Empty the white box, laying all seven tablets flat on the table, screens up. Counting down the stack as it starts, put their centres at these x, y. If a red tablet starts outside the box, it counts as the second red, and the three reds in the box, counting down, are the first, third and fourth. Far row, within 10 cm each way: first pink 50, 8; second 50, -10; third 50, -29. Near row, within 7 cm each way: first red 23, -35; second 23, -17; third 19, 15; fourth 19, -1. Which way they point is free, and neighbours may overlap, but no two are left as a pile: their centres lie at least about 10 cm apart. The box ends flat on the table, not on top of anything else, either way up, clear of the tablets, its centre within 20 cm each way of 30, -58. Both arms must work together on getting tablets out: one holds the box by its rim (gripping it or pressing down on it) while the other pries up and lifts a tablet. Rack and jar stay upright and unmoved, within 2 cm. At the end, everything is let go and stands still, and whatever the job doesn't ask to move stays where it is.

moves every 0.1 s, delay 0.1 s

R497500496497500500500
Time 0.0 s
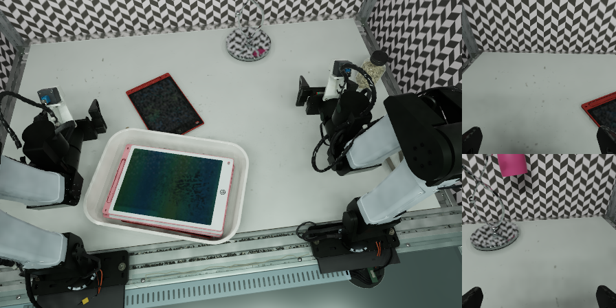C562 R556642382491511599600503509092 L404645361481518597598500519091

R495499493495500501500
R491497487492500501494
R489499484489501502494
R489506481485502502493
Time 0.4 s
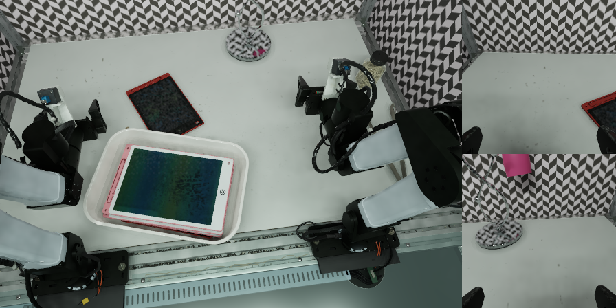C562 R553639380489513599599503510089 L404645361481518597598500519091

R491512481482503502500
R492514481480503502494
R491513480479504502500
R490512477478504502493
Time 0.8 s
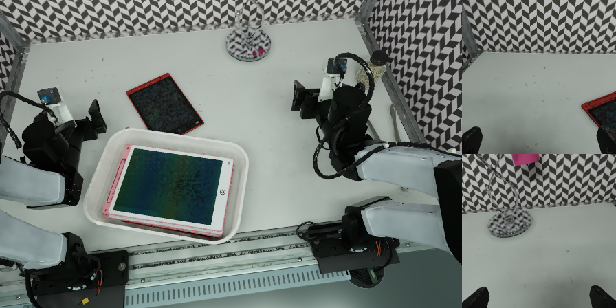C562 R548638373488527596599507511080 L404645361481518597598500519091

R490513475478504501495
R491513472477505501492
R491514470476505501494
R489512467475505501491
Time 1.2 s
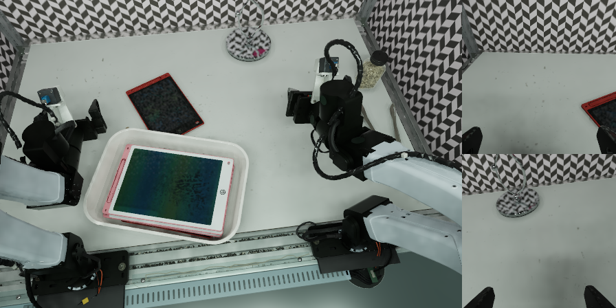C562 R542639366486544589599511510070 L404645361481518597598500519091

R489511464474505501494
R487510460473506501490
R487510457472506501493
R487511456471507501489
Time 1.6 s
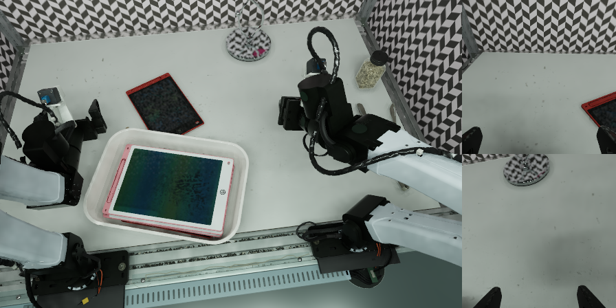C562 R534639355484563576598516508058 L404645361481518597598500519091

R489514455470507500492
R488514453470507500490
R486513452470506501494
R493510464478506500500
